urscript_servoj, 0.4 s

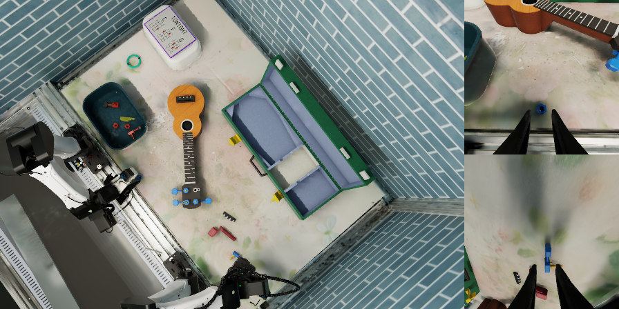R joints -31 65 35 -46 -10 45, 191 -386 55, 28 3 -96, -93 -24 -28, 27. L joints -101 93 43 -52 -45 -107, 77 92 48, 72 1 -69, 1 -100 0, 31. Camera 307 -181 1269, 8 10 -99, 77 -64 0
servoj([-0.5462, 1.1382, 0.6096, -0.8026, -0.1737, 0.7917]) # right
rq_move(181) # right
servoj([-1.7702, 1.6214, 0.7431, -0.9046, -0.7775, -1.8643]) # left
rq_move(169) # left

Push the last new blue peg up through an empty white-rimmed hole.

servoj([-0.5474, 1.1793, 0.5719, -0.7253, -0.1760, 0.7874]) # right
rq_move(184) # right
servoj([-1.7702, 1.6215, 0.7431, -0.9007, -0.7762, -1.8608]) # left
rq_move(170) # left
